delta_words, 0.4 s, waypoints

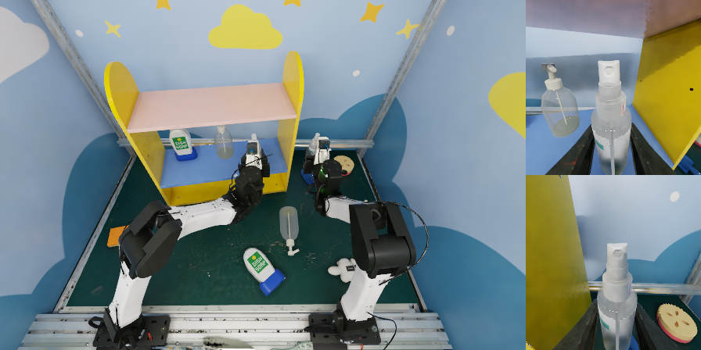R 200 576 592, -7 1 100, 100 0 7, 42. L -17 542 545, 2 -5 100, 100 -5 -2, 42. Camera 800, 1 78 63, 100 -2 0

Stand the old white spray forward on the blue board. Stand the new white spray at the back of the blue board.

R right 0 tipaway 0 close 42 L right 11 down 36 away 70 tipnear 2 cw 1 tipleft 3 close 42
